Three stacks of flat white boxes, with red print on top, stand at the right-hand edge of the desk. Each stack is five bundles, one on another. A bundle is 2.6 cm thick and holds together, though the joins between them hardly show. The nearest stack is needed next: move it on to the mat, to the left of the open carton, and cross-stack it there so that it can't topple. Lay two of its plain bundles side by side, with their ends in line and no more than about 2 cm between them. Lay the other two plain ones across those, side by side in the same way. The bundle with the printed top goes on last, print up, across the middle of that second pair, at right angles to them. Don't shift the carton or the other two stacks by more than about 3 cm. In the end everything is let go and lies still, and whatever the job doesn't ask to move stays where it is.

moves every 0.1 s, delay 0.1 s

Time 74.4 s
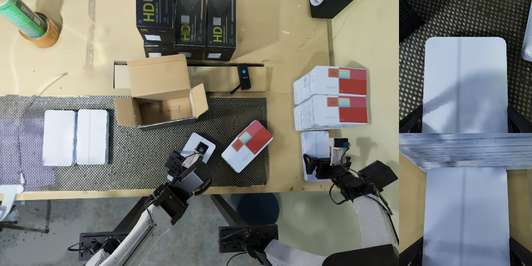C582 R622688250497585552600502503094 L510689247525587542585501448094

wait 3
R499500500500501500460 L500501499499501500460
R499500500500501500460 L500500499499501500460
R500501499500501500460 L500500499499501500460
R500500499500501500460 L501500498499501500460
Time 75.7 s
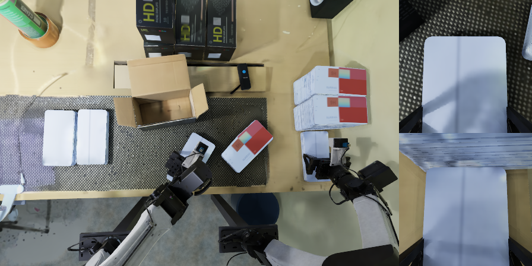C582 R621688249497585552600502503092 L509689247525588542585501448092

R486462496506506493490 L482462497507487491490
R484464503506507493490 L475465499507480492490
R479470506504507495490 L466472498506475494490
R476476508503507497490 L460478498505472496490
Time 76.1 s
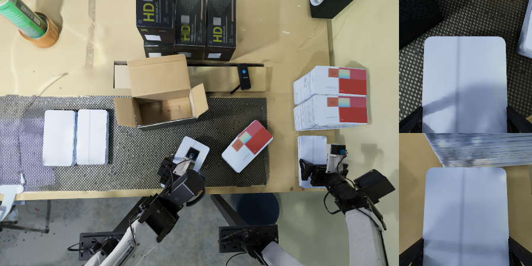C582 R613682246500584554600501499092 L503681243524586546590498456092

R477477507503508497490 L457480498505471496490
R478478506504509497490 L456480499505471496490
R478478506504509497490 L454481501505471496490
R478479506504509497490 L453482503505471497490
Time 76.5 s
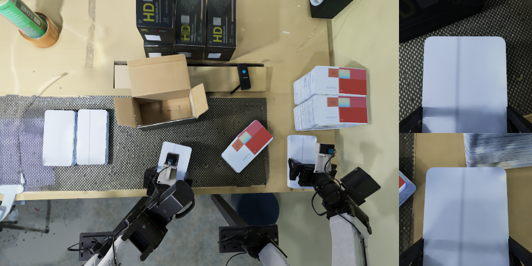C582 R601679246501585553600502495092 L491677239513586550598498479092

R478479507504509497490 L453484504505471497490
R478481506504510497490 L455487504505471498490
R477481506504511497490 L455488505505470498490
R478482506504511497490 L454489505506470498490
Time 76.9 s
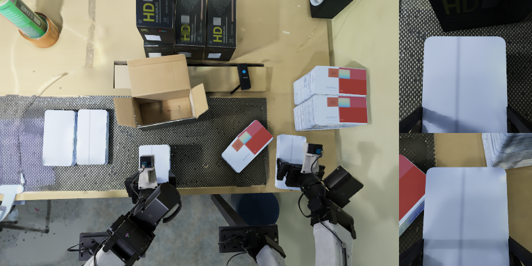C582 R590677245502585552600504491092 L478674238500586552600497505092

R478483507505512497490 L453489506506470498490
R479483507505513497490 L452488506506470498490
R479484507505513497490 L451488506506470499490
R480483508506513497490 L452489507506470500490
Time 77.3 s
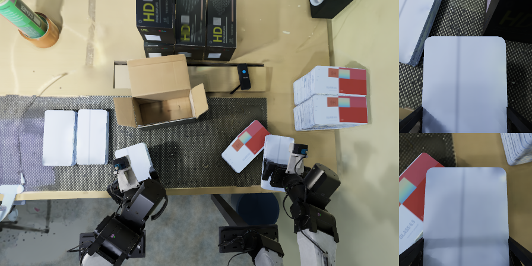C582 R578676245503586551599504486092 L464673238487586549594496533092

R481484508507514498490 L453489509506471500490
R480484508507514498490 L455488512506471500490
R480484509507514498490 L457487515507472500490
R480483510507514498490 L461486519507472500490
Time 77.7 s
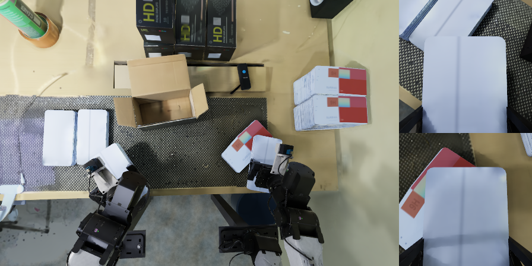C582 R565676244505587549598505481092 L448673237472587541579497562092

R480483510508515498490 L462486522507473501490
R480482511509515498490 L462486527507473501490
R479481513510515498490 L461487529507472502490
R479480515510516498490 L463488533507472502490
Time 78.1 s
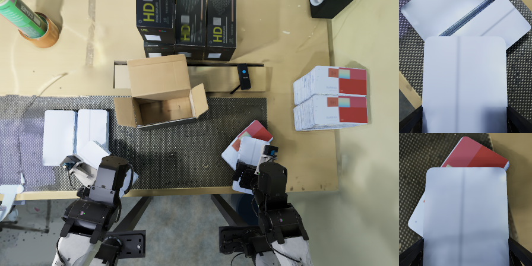C582 R555677243507588547597505477092 L438673241464588532562497579092

R478480517510516499490 L465488536507472502490
R478477519511516500490 L467489538507472503490
R476475521512516500490 L468490540507472503490
R475476520512517500490 L468491539506472504490
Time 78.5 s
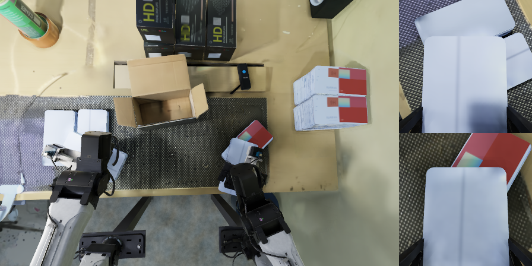C582 R545678242510589545595505470092 L429673252458588521538496592092

R474478520512517501490 L468491538505472504490
R474480519512516501490 L468492534504472504490
R473481518512514500490 L469492531503472504490
R472483518512513500490 L469495529502480505490
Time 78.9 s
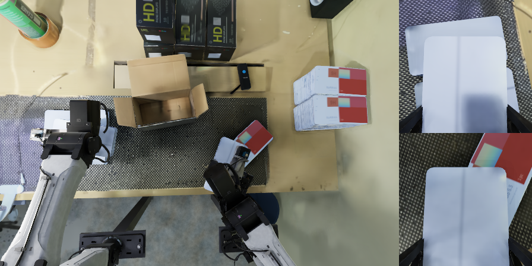C582 R534678242513589544593505463092 L421674265454588511513494599092

R471485518513512500490 L468497528501487505490
R472487518513513501490 L471505523499493505490
R471489518512513501490 L474511520497496505490
R467489518512511501490 L482507512497498505490
